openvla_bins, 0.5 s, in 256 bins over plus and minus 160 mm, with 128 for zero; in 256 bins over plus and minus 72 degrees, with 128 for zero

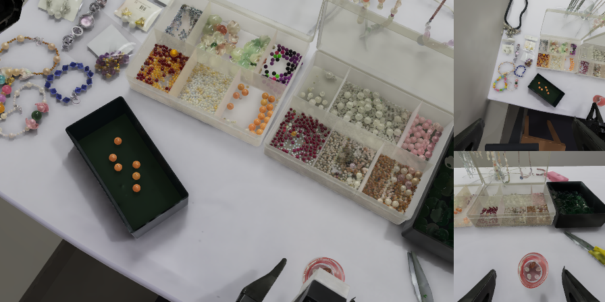R 82 134 544, 49 -60 63, 85 50 -17, 69. L -176 -100 341, 16 -11 98, 94 31 -12, 92. Camera 606, 0 -34 -94

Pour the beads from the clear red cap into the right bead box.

128 128 128 128 128 127 190 128 128 128 128 128 128 255
